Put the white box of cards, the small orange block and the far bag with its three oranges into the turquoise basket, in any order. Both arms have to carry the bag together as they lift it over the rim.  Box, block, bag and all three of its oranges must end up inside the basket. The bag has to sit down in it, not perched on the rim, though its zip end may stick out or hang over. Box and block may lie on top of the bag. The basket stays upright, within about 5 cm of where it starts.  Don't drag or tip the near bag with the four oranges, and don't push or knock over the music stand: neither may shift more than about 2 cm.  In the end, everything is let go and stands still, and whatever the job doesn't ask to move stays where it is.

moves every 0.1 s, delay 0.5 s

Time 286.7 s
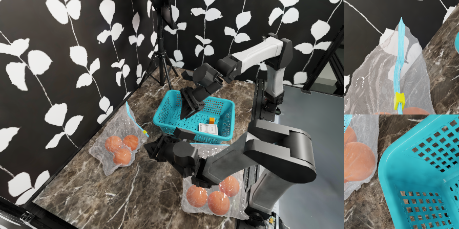C544 R510632382429571499554555563038 L475643355438512577562568539039

R498497500 L499498500
R498497500
R498498500
R498498500
R498498500
R498498500
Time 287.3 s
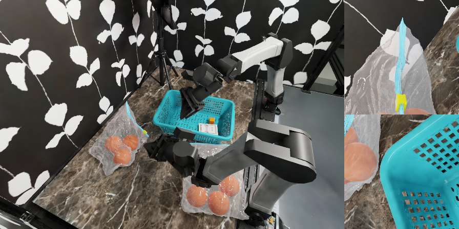C544 R510632382429570499554556563038 L475643355438511577561568540039

R498498500
R499499501
hold
L494501508
L488502515
L486504518
L488506515
L490505511
L492504509
L493503508
L494503507
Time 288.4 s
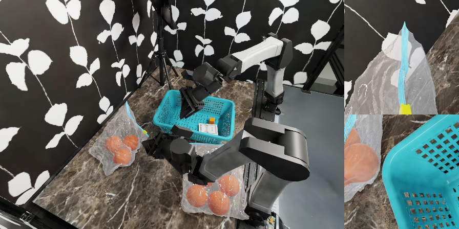C544 R510632382429570499554556563038 L473642358438511578561569539039

L495503506
L496504506
L496504507
L496505506
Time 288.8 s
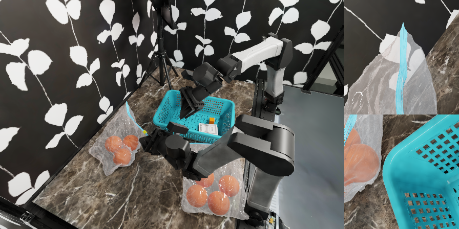C544 R510632382429570499554556563038 L469643362438511578561569539039

L498504504500499499461
L499504501500499498461
L500504501500499498477
L502506501500500498492
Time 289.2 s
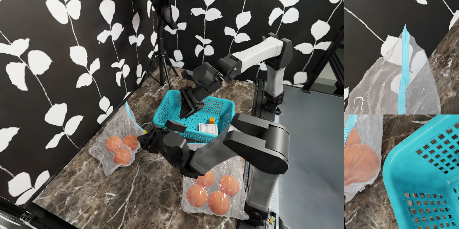C544 R510632382429570499554556563038 L467643364438511578561569539039

L504510501500501496493
L505510501500501496493
L505510501500501496493
L505510501500501496493
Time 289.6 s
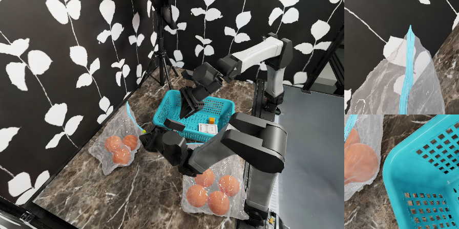C544 R510632382429570499554556563038 L466642365437510577559570540008

L505510501500501496493
L505510501500501496493
L505510501500501496493
L505510501500501496493
L505509501500501496493
L505509501500501496493
L505509501500501497493
L504509501500501497493
L504509501500501497493
L505509501500501497493
L505509501500501497493
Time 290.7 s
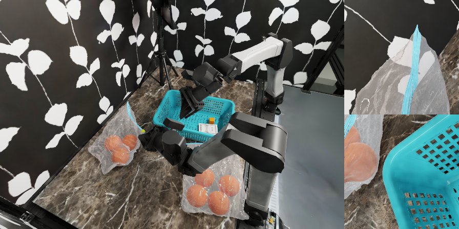C544 R510632382429570499554556563038 L465642365436509576558571540007

L505509501499501497493
L508508501499500497493
L512507501500499497493
L522507500500497497493
L530507498500495497493
L536505497500494497493
L536502496501493498493
L535502494501491498493
L534502492501490498493
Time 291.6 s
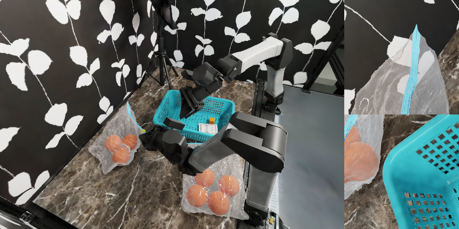C544 R510632382429570499554556563038 L466642366436509576558570541007

R487498491497504503500 L523501491501492498494
R477498484495507506500 L510501489501493499494
R471497480493509507500 L502500489501494499494
R473501478493508506500 L502500490501496499494
